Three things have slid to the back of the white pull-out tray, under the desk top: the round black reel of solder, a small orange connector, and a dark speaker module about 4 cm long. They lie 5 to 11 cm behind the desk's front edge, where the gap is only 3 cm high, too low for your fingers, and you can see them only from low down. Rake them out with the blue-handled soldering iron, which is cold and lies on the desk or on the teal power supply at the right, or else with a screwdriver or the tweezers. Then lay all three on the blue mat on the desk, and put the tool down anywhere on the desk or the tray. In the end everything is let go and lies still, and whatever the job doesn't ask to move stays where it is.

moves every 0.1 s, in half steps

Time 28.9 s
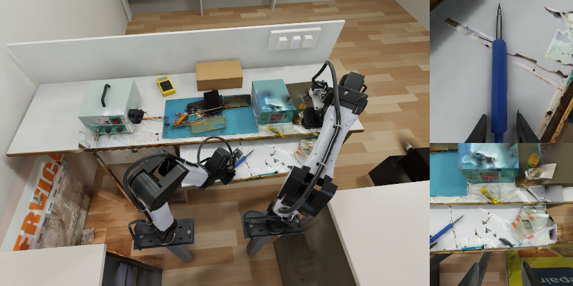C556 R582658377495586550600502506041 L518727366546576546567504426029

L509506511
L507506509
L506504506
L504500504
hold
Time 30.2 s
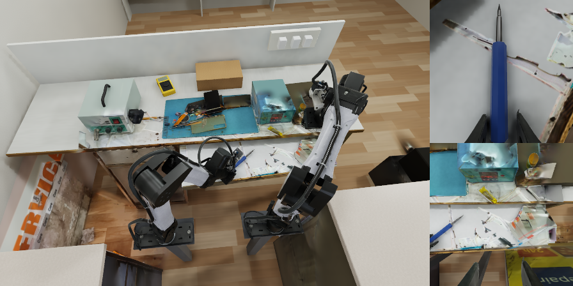C556 R583659377496586550600502506041 L519728367548575546567503426029

hold
hold
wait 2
L500500502500500500471
L500500502500500500471
L500500500500500500482
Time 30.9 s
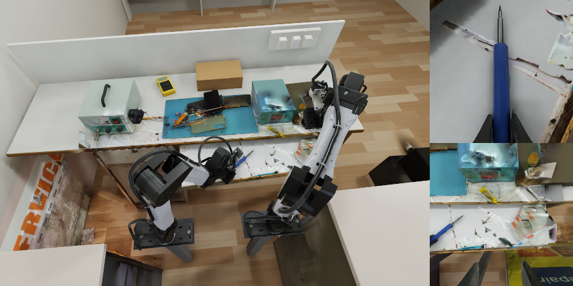C556 R583659376496587550600502506041 L519728367548575546567503426018

L500500500500500500482
L500500500500500500482
L498470498504502494490
L496440496509502491490
L528414504505494492490
L565394515502488494490
L594410531498480498490
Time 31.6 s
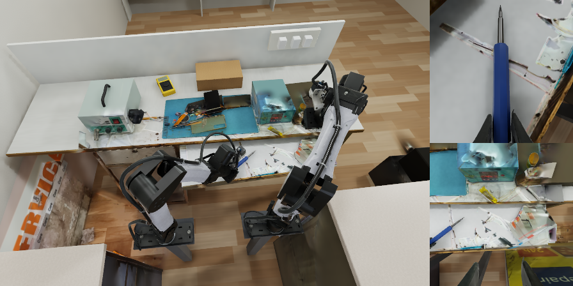C556 R583659376496587550600502506041 L523721366546579542567501426018

L595430541500476498490
L571468537496474502490
L536506525496478504490
L519512519502484498490
L509510515506488496490
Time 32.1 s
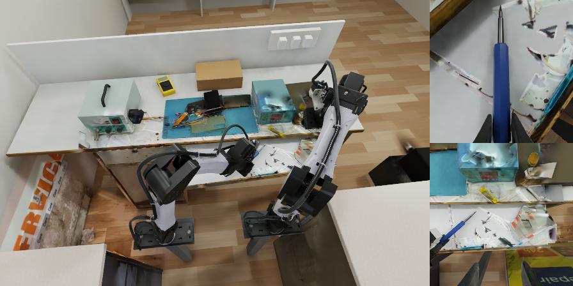C556 R583659376496587550600502506041 L534720370540582541573499431018

L509502513508492497490
L503504508506494498490
L502506504506494498490
L502508504506496498490
L498510502504496500490
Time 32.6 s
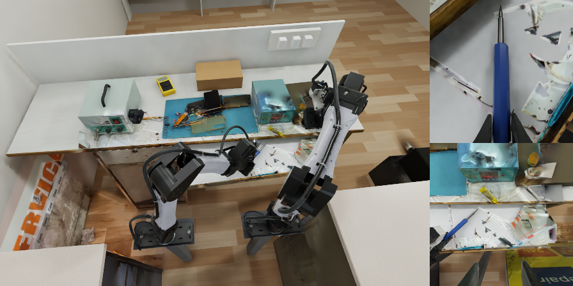C556 R583659376496586550600502506041 L536723371541581543574499432018

L496516498
L496514498
L496508498504496500490
L496502498504496500490
L496498500504496498490
